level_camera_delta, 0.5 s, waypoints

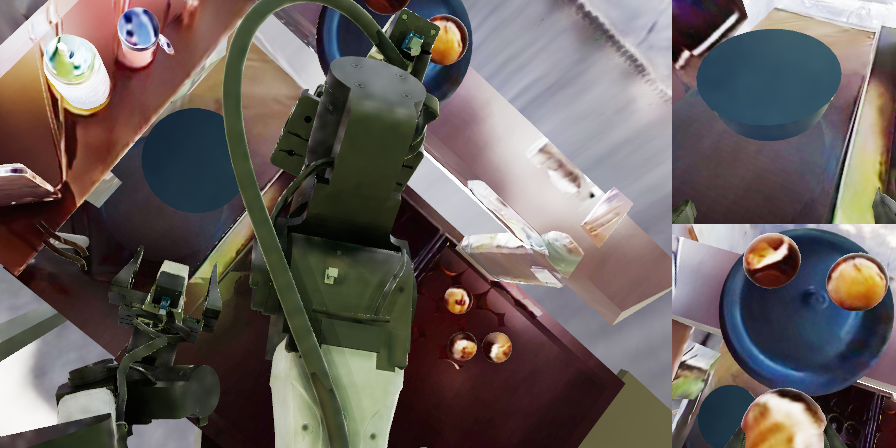R 121 557 106, 26 79 56, 92 -1 -40, 35. L -42 902 -40, 24 45 86, 96 1 -27, 92. Camera 962, 19 98 2, 98 -19 0

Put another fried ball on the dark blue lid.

R496489540503496500489 L500500500500500500501
